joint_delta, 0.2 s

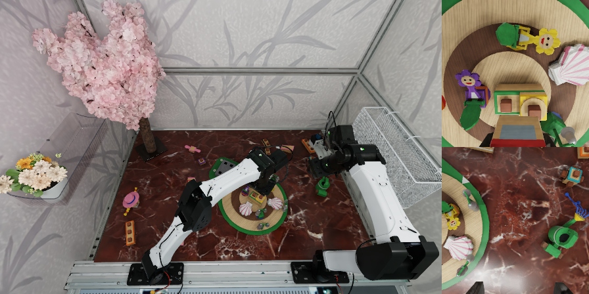R joints 1 78 85 -72 0 -14, 302 -299 241, 43 1 -90, 22 -97 9, 54. L joints -57 132 129 -76 -4 -17, 285 -100 119, 17 -13 -98, -63 -78 -1, 31. Camera -128 68 882, 64 -1 -77, -1 -100 0

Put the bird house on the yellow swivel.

R499506497504499503501 L480468423570503512469
